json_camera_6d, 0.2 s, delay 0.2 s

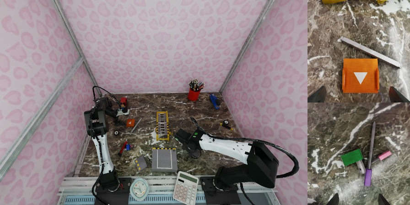R 237 300 810, 19 46 87, 81 43 -41, 55. L -213 132 981, 73 46 50, -3 76 -65, 87. Camera 876, -2 -65 -76
{"right": {"position": [0.237, 0.300, 0.810], "rotation": [0.561, -0.774, 0.292, 0.806, 0.431, -0.405], "gripper": 0.055}, "left": {"position": [-0.213, 0.132, 0.981], "rotation": [0.679, -0.464, -0.569, -0.031, 0.756, -0.654], "gripper": 0.087}}

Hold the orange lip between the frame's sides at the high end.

{"right": {"position": [0.249, 0.313, 0.809], "rotation": [0.635, -0.740, 0.221, 0.740, 0.501, -0.449], "gripper": 0.055}, "left": {"position": [-0.213, 0.132, 0.981], "rotation": [0.679, -0.464, -0.569, -0.031, 0.756, -0.654], "gripper": 0.088}}
